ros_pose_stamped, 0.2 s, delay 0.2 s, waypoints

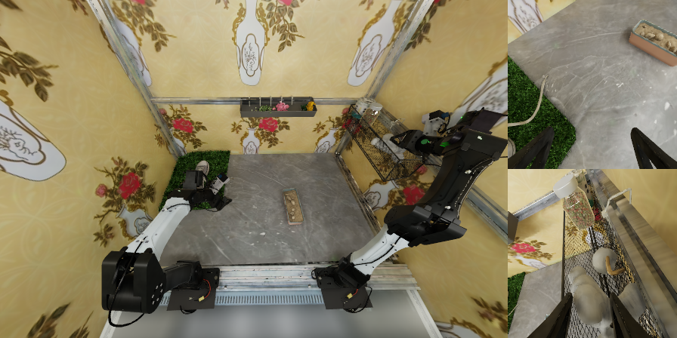R 417 -530 395, 84 6 -54, -17 -92 -35, 45. L 321 198 155, 45 -53 -72, -75 -66 2, 92. Camera -51 52 789, 64 0 -77, -1 -100 -1
right_pose: {position: {x: 0.4173, y: -0.5295, z: 0.3948}, orientation: {x: -0.864, y: 0.160, z: -0.463, w: 0.118}}
right_gripper: {position: 0.0447}
left_pose: {position: {x: 0.3207, y: 0.1983, z: 0.1553}, orientation: {x: 0.844, y: -0.382, z: 0.340, w: 0.163}}
left_gripper: {position: 0.0919}

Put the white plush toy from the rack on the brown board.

right_pose: {position: {x: 0.4234, y: -0.5277, z: 0.3863}, orientation: {x: -0.865, y: 0.157, z: -0.459, w: 0.127}}
right_gripper: {position: 0.0437}
left_pose: {position: {x: 0.3209, y: 0.1983, z: 0.1552}, orientation: {x: 0.844, y: -0.383, z: 0.341, w: 0.158}}
left_gripper: {position: 0.0922}
